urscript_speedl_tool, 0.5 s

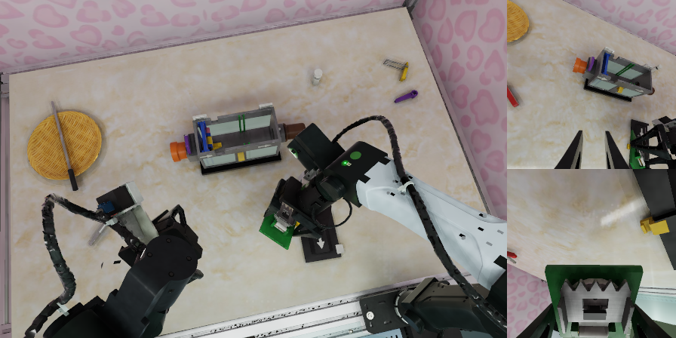R 61 668 80, -50 80 -33, 81 29 -51, 69. L -128 527 74, 1 66 75, 87 -38 32, 21. Camera 767, 0 96 28, 100 0 0

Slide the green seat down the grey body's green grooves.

speedl(in_tool([0.074, -0.024, -0.029, 0.18, -0.11, 0.41]), a=5) # right
rq_move(98) # right
speedl(in_tool([-0.061, 0.132, 0.026, -0.15, 0.21, -0.15]), a=5) # left
rq_move(198) # left
